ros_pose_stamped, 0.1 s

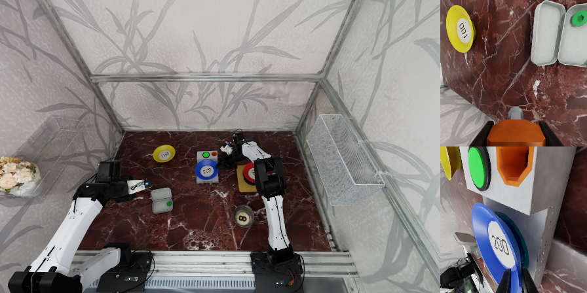R 433 -64 54, -8 75 -66, 5 -66 -75, 13. L 258 303 165, 49 0 -87, -85 -21 -48, 44. Camera -107 -85 905, 63 1 -78, 1 -100 -1
right_pose: {position: {x: 0.4334, y: -0.0638, z: 0.0538}, orientation: {x: -0.910, y: -0.039, z: 0.025, w: 0.413}}
right_gripper: {position: 0.0128}
left_pose: {position: {x: 0.2581, y: 0.3028, z: 0.1649}, orientation: {x: -0.753, y: 0.607, z: -0.196, w: 0.161}}
left_gripper: {position: 0.0437}

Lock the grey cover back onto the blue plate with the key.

right_pose: {position: {x: 0.4295, y: -0.0629, z: 0.0486}, orientation: {x: -0.908, y: -0.031, z: 0.033, w: 0.416}}
right_gripper: {position: 0.0137}
left_pose: {position: {x: 0.2580, y: 0.3028, z: 0.1648}, orientation: {x: -0.753, y: 0.607, z: -0.195, w: 0.161}}
left_gripper: {position: 0.0000}
